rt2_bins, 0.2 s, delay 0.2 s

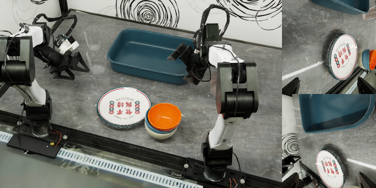R 290 -104 178, 30 66 -68, -8 -70 -71, 89. L 200 246 131, 29 -65 -70, -11 -75 66, 89. Camera -765 -302 1089, 68 22 -70, 31 -95 0

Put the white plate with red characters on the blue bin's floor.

0 129 137 123 134 134 132 83 126 126 124 122 136 125 71
